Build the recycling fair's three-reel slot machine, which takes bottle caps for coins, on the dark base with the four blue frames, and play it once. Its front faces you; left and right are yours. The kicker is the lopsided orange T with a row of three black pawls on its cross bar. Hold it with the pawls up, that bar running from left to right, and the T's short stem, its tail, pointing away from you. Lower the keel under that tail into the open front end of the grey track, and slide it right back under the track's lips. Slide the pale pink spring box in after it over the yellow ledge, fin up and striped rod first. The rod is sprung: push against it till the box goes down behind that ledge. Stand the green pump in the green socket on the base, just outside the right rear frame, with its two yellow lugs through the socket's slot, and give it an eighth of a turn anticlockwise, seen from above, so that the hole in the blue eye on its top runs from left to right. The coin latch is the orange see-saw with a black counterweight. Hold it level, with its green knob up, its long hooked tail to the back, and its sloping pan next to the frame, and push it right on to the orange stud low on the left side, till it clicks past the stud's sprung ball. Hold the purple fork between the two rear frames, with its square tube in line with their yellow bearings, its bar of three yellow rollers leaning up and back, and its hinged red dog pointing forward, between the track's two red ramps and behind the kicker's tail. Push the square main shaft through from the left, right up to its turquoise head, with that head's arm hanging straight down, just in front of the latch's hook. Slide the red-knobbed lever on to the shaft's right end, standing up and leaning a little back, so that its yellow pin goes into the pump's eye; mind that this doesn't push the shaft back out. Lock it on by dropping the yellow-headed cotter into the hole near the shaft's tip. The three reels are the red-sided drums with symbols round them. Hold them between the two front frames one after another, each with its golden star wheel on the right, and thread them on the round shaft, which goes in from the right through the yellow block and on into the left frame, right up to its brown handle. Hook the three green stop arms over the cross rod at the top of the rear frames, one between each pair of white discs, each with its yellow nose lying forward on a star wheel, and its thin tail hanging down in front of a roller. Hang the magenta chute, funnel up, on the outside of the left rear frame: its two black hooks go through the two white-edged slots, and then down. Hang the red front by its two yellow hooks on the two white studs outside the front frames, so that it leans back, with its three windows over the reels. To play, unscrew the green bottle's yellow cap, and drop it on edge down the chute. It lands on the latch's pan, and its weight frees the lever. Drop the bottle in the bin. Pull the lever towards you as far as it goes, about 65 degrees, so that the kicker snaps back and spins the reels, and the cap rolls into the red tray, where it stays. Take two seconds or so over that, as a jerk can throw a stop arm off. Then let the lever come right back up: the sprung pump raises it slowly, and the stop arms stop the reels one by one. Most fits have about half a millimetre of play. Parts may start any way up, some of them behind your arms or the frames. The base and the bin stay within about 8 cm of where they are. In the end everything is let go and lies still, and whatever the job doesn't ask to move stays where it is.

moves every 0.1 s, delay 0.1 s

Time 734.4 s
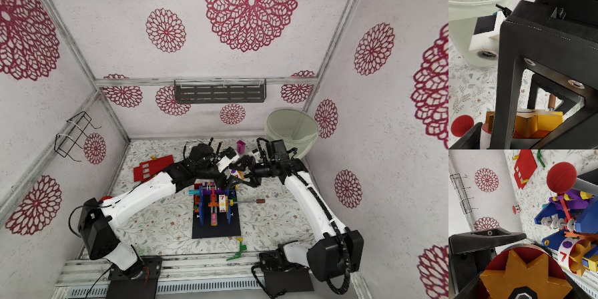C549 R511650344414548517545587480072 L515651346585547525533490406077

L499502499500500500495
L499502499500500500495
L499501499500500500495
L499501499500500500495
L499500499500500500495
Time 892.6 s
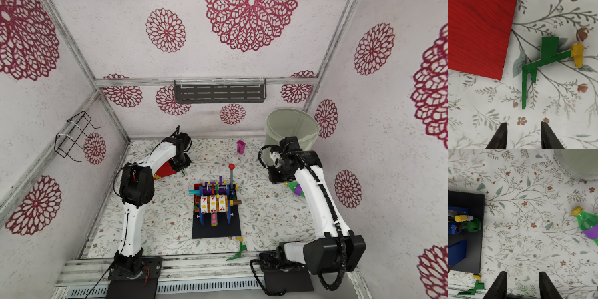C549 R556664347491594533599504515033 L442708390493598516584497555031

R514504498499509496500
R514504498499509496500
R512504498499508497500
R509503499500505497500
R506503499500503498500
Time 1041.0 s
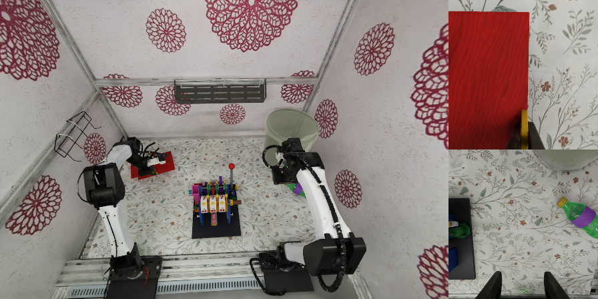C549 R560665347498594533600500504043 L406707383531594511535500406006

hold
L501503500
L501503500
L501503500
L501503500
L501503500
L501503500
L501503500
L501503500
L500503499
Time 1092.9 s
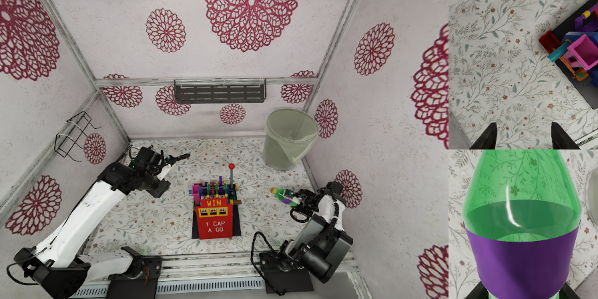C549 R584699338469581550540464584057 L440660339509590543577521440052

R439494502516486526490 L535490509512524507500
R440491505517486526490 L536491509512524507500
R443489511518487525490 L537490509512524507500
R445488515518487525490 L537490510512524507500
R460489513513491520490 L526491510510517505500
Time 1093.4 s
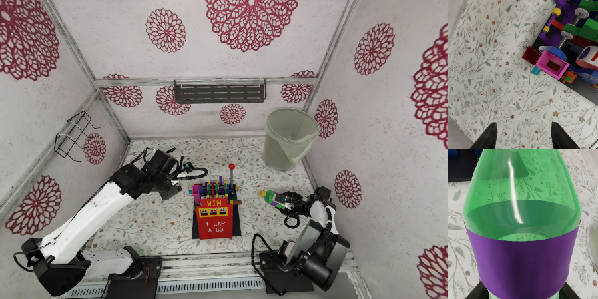C549 R562698339440560553534458585057 L455658338516587547549534420052

R465488517512493520490 L525492509509516504500
R464489521512493521490 L527492508509517504500
R465493518510493520490 L526491508509516503500
R466491523509493520490 L528492508509517503500
R469488529511493520490 L527492508509516503500
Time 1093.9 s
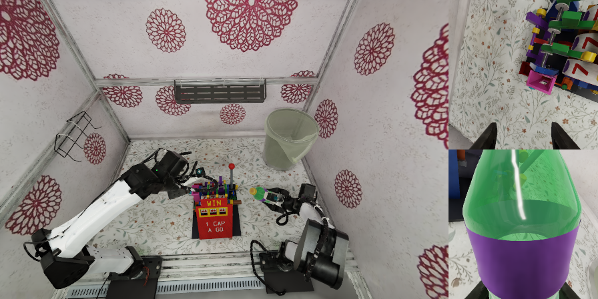C549 R551697345427544553533454582057 L463658339521585548530541414052

R468488530511492519490 L528492508509516503500
R478488520509494515490 L534492506509519504500
R489486511508497510490 L537492506510522504500
R495487503506498507490 L540491506511525505500
R495494496502497506490 L541492506511526505500
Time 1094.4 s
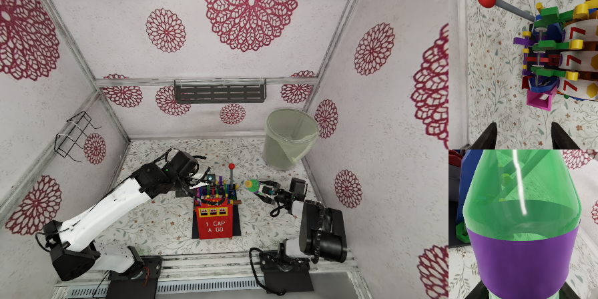C549 R543694355420528554536450579057 L474657339527584548503549413052

R494499493500497505490 L543492505511526505500
R494501492499497505490 L544493505511527505500
R495502494499497504490 L544494503510527504500
R497502496499498503490 L544494502510528504500
R499501498 L545494501510528504500
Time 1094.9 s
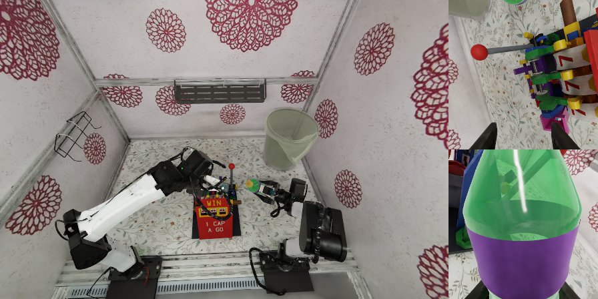C549 R541694354418524552536452580057 L488657340533582546470555422052

L546495500510528504500
L546496500509528504500
L545498499509528504500
L544499499509529504500
L544500498509529505500
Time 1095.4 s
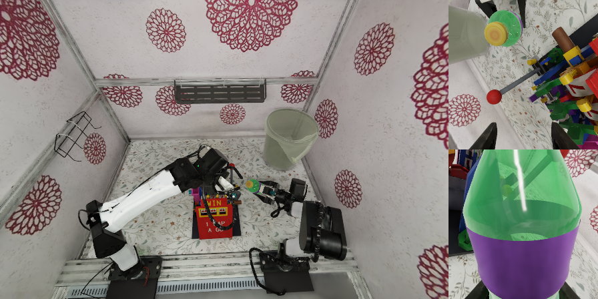C549 R541694354417523551536452580057 L503657341540582541442558442052

L542501497508528504500
L537502496507525504500
L529504495505521504500
L519503496503515503500
L516503495502513503500
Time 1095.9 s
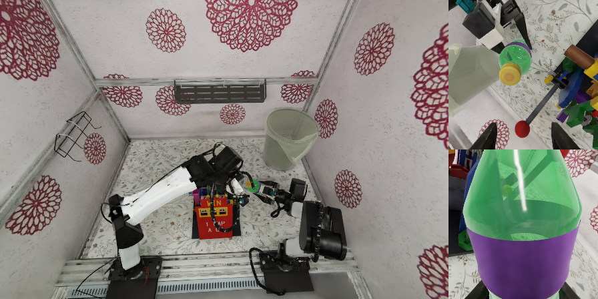C549 R541694354417523551536452580057 L515657342546581537427558464052

L514504495501511502500
L516504495501511502500
L515506495500510502500
L515506495500510502500
L514506495500509502500
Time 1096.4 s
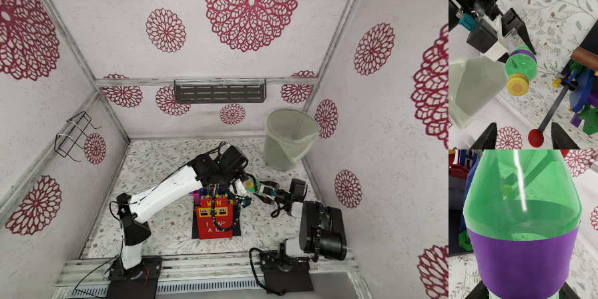C549 R541694353417523551536452580057 L519657342547581534422557474052

L514506495500509502500
L511506495499507501500
L507505495498505501500
L505505496498504500500
L505504496498503500500
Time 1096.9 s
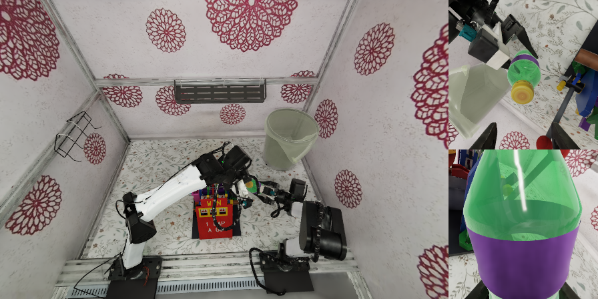C549 R541694353417523551536452580057 L522658341547582533419555480052

L505504496498503500500
L505504497
L505504497
L503503498
L502501498
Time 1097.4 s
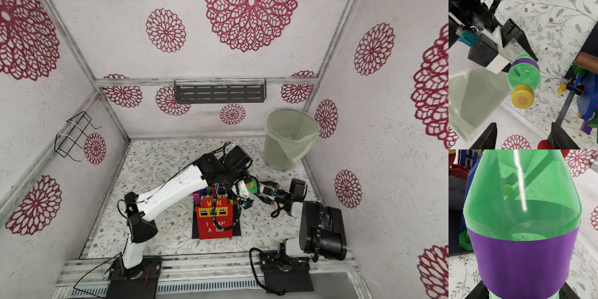C549 R541694353417523551536452580057 L523659341548582530418554481052

hold
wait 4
L502504502
L505507503500499502500
L509513504500498503500
L511516505500498504500
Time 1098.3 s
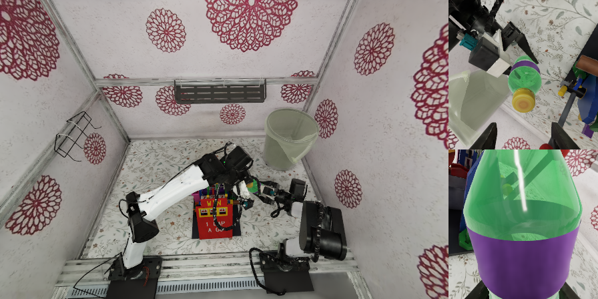C549 R541694353417524551536452580057 L524660341548582529418554482052

L508516505500497504500
L503511506501497503500
L500507507501496502500
L500505507502497501500
L501506507502497501500
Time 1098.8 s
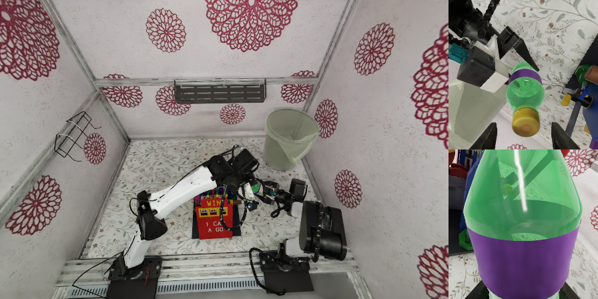C549 R541694353417524551536452580057 L528665341546584528416552482052

L502508507501497501500
L503509508502497501500
L504509509502497500500
L504505508502497499500
L503503507502497499500
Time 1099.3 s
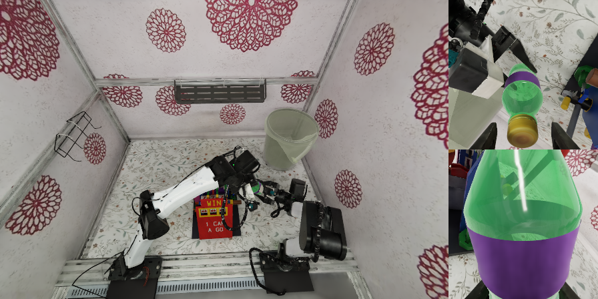C549 R541694353417524551536452580057 L528667342545585528416550482052

L502503507502497500500
L501504506502497500500
L501503506502497500500
L500501506502497499500
L500501505501497500500
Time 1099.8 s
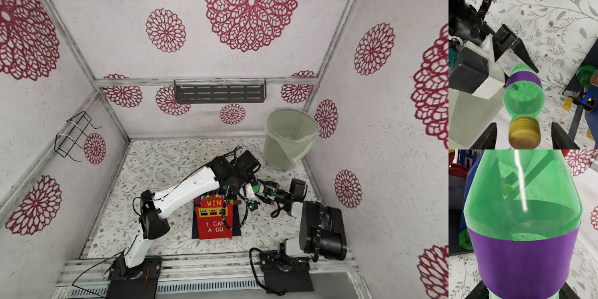C549 R541694353417524551536452580056 L529668342545585529416551482052

L499502503
L499502502
L499502501
L500502500
hold
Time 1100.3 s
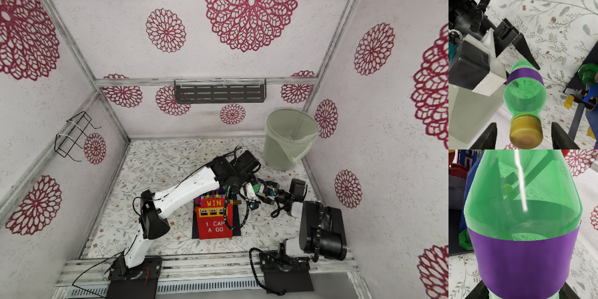C549 R541694353417524551536452580056 L529668343544584531416551480052

hold
hold
hold
hold
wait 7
L499499500500500500460
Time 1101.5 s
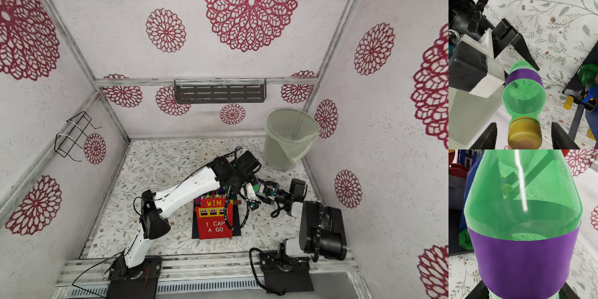C549 R541694353417524551536452580056 L529668343544584530416551480052

L499499500500500500460
L499500500500500500466
L500500500500501500472
L500500500500501500472
L500500500500501500472
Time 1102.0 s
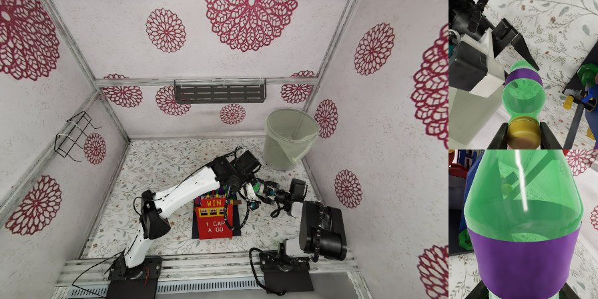C549 R541694354417524551536452580056 L529668343544585530416551480029

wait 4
L500500499489481493490
L500499499478462486490
L500499499468445480490
L500499499463435477490
L500499499461431475490
L499498499460429474490
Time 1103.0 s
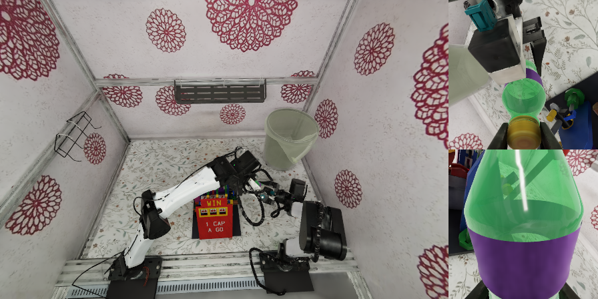C549 R541694353417524551536452580056 L529668343544585530454550427029

L499498500459428474490
L499498500459428474490
L499498500459428474490
L499497499459427474490
R498498500 L499497499459427474490
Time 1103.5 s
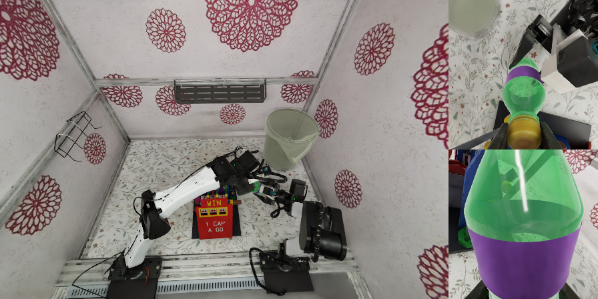C549 R542695354419525552537452580056 L529668343543585530533517407029

R497496499 L499497499459427474490
R497496499 L500498499459427474490
R497496499 L500498499459428474490
R497496499 L499498499459428474490
R497496499 L499497499459428474490
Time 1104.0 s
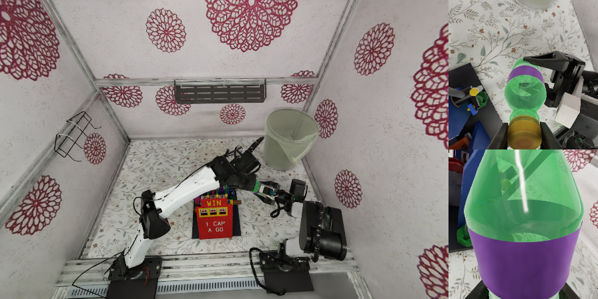C549 R542695354419525553537452580056 L529668344543585530590462479029

R497496499 L499498499459428475490
R497496499 L499498499459428475490
R498497499 L499498499470447482490
L499499500482466489490
R502501502 L498497501491482494490
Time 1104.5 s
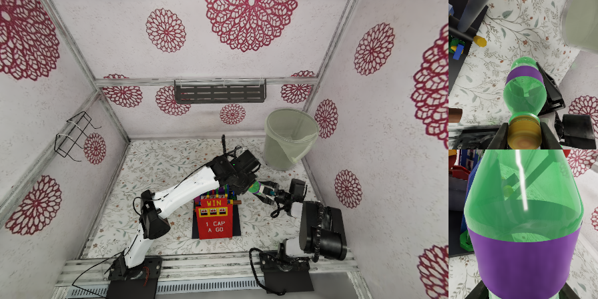C549 R541694353417523550536453580056 L529667343544585529566447553029

R502501502 L497496500496490497490
R503501502 L496494499498494498490
R503501502 L494492499499495499490
R502501502 L493489498499497499490
R502501502 L491486497
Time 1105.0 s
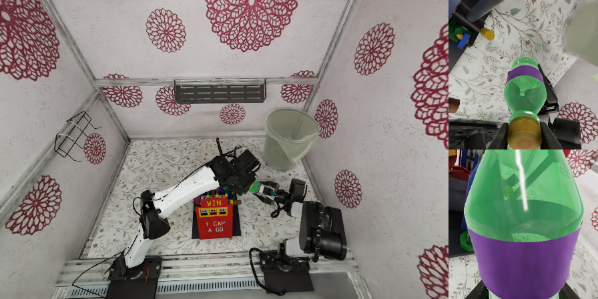C549 R541694353417523550536452580056 L529667343544585528558449563029

R502501502 L491487497
R502502502 L493488497
R502502501 L493488497
R501502501 L493488497
R501502501 L493488498
R501502501 L493488498
R502502501 L493488498
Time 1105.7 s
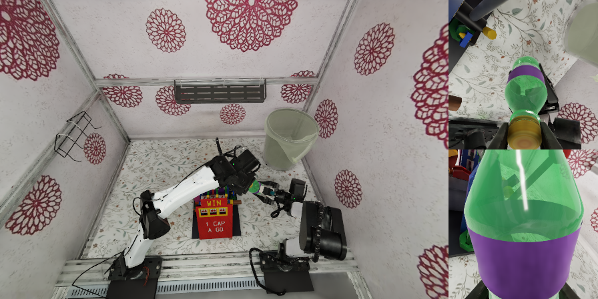C549 R541694353417523550535452580056 L528666343544585528558449564029

R501502501 L494490498
R501502501 L496493499
R501502501 L500497501
R501502501 L502500502
L502501502
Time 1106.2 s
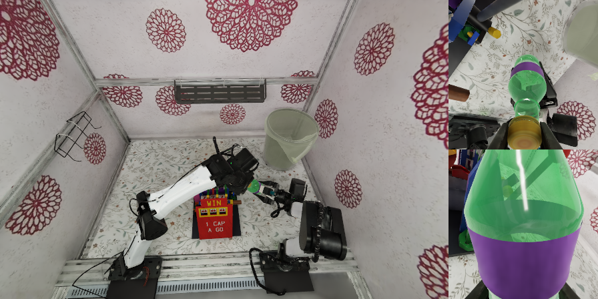C549 R541694354417523551535451580056 L526663341544585528557449564029

L502501503
L502501503
L502501502
L502501502
L502501502
L502501502
L502501501
L501502501
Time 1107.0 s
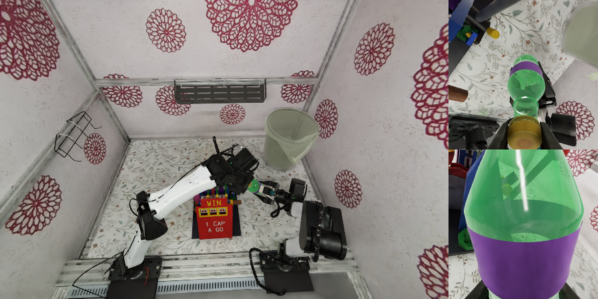C549 R541694354417524551536452580056 L527663342544585529557448564029

L501502501
L500502500
L500503500
L500503500
L500503500
R508492502502503500490 L497498497
R516484505504506499490 L495493495
R524473508507510499490 L490487495502501501490
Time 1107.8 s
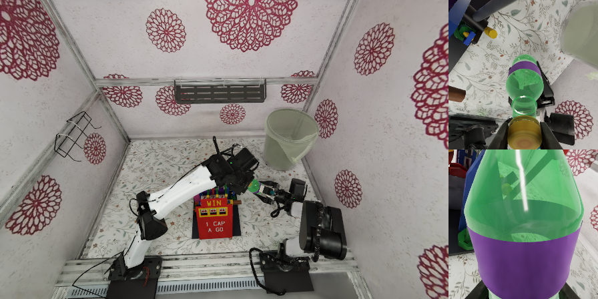C549 R543693354419524553538452579056 L527663342545584529557448564029

R528465510510512499490 L485481496505502501490
R528464510510512499490 L482476496506504500490
R529463509510512499490 L479476496510507500490
R531461509510513499490 L480480498513509500490
R532458509511513498490 L483484500515511500490
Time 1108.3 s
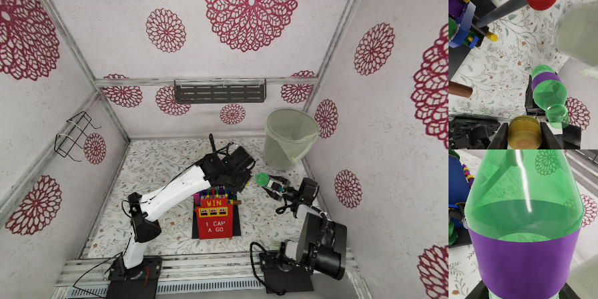C549 R552683357427518566548446569056 L523658340546583532559445559029

R522468507509510498490 L491487503512509499490
R522467506508509498490 L493487505513509499490
R524465505508510499490 L491487506514509498490
R530457505510513498490 L486488506516510499490
R521466503508510498490 L489485506513508498490
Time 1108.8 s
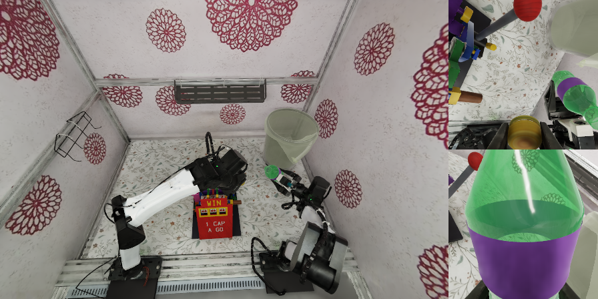C549 R563670360438512578558440555056 L517656339549579538566439543029

R520465502508509499490 L491482508515508497490
R523463503508510499490 L491485509516509497490
R529455503509512499490 L487490508517510498490
R521462502508510498490 L490489508513508498490
R518460501508509498490 L492485508515508497490
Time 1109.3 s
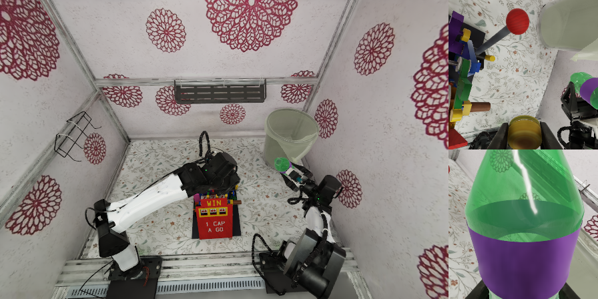C549 R572659361448506585565438544056 L512654340553573543569433527029

R519459501508509500490 L492486507516509496490
R524452501508511500490 L489490506517511497490
R518461500507509499490 L492488506514508497490
R514459500508508500490 L494485507515509496490
R513457500507508502490 L495487505515511496490
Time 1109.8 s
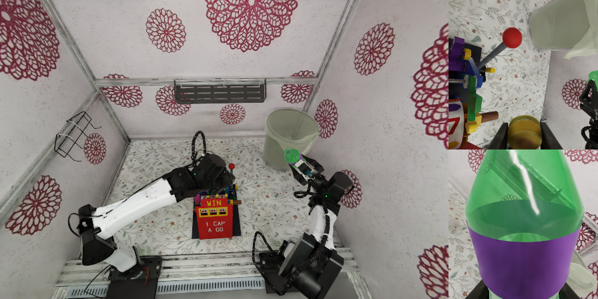C549 R577648362455501589569437536056 L509652341558566548570430513029

R516449501508509502490 L490491504516512497490
R513456500508507500490 L494489504513510497490
R512457504506506503490 L495487503514511496490
R513458509504506506490 L496488503516512496490
R515452513504507508490 L492492502517513496490
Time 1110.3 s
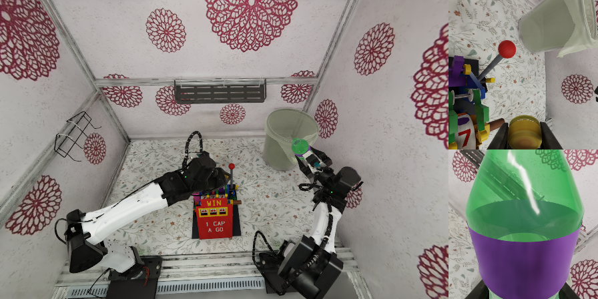C549 R581634363460494591574439529056 L504652342562559551571429496029

R518457521502507511490 L491490502518514496490
R520466528499506514490 L492488503519514495490
R522472533497506516490 L493486502520515495490
R522479537495506516490 L493487502520515495490
R519483539494506516490 L494488501520515496490
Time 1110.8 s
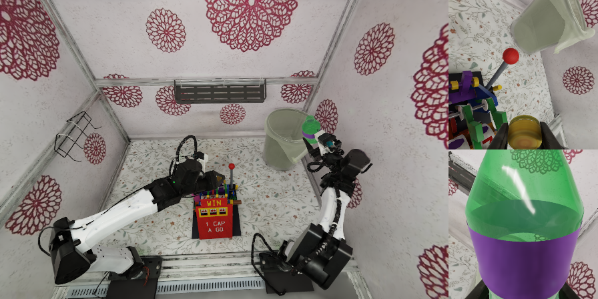C549 R588621374465491593583451527056 L498654343569551552569431477029

R518486541494505515490 L493488501521515496490
R516494542493505515490 L493488500521516496490
R514499542492505514490 L493488499521516495490
R511502542492505513490 L493487499521516495490
R508504542492504511490 L494488498522517495490
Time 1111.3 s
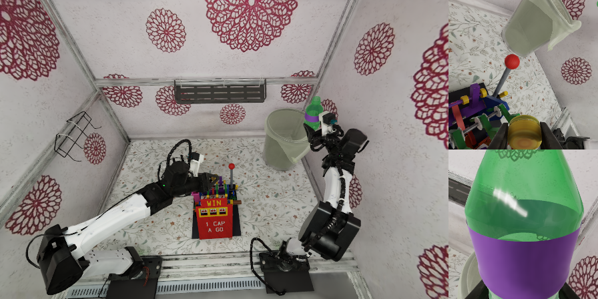C549 R592621393468497595591473530056 L492655344576541550564438454029

R505507541493504510490 L493488498522517495490
R503509540493504510490 L493489497522517495490
R500512539493503509490 L492489496522517495490
R499512538493503508490 L492490495523517495490
R498510535494503506490 L493490494523517496490
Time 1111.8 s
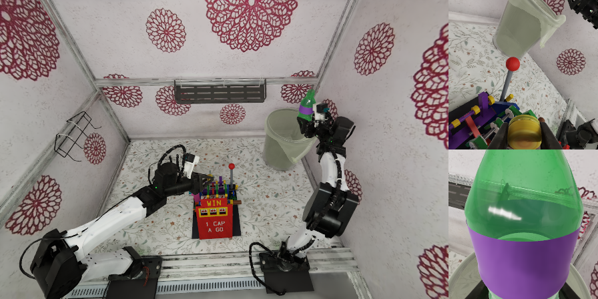C549 R591628408468506595594489533056 L487657345583533546556446437029

R495512533494503505490 L490493494525518496490
R493513533495502505490 L488495494527520496490
R495506522497502503490 L485500494529521496490
R499499512 L485502493530523496490
R502490503503503499490 L487507492530524496490
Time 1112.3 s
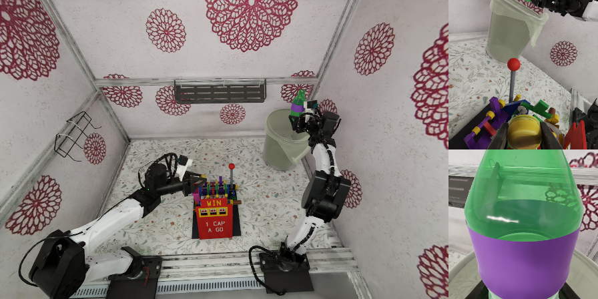C549 R588637421467515593594501533056 L480660346590522539544461419029

R503483501505502497490 L486511492530524497490
R502482501506502497490 L487511490529523497490
R502482500506501497490 L488510489528522497490
R501485500505501497490 L490508488525520497490
R500486500505501497490 L492507488521517497490
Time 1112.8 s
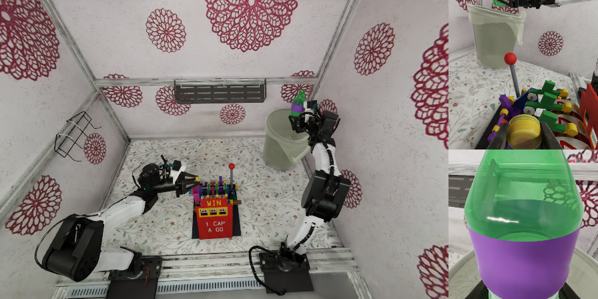C549 R588637421469515594595502531056 L473667347597512523525486404029

R500488500504501498490 L494509488516514497490
R499490499503500498490 L496510489512511498490
R498493499 L498510491508508498490
R498494499 L498509492506506499490
R498496499 L498510493504505499490
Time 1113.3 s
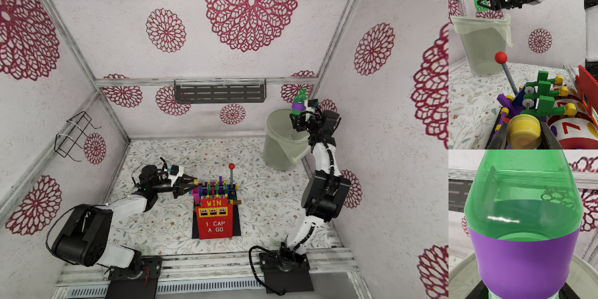C549 R589635422470513595595500530056 L472669346598509516516497401029

R498497498 L498511494503504499490
R498498498 L498513495502504499490
R499498498 L498513495502504499490
R499499498 L498510495502504500490
R499498498 L498507494502503500490
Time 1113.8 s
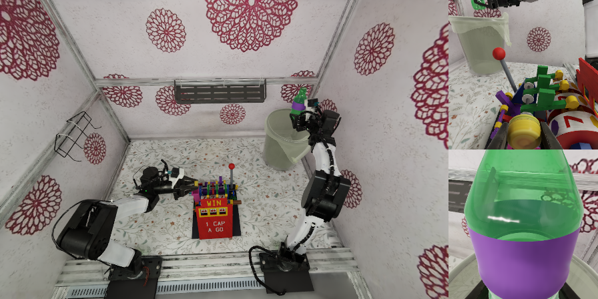C549 R589635422470512595595499530056 L472672346599508515515499401029

R499498499 L498505494502503500490
R499499499 L497505494501503499490
L498504495501503499490
L498504495500503499490
L498504496
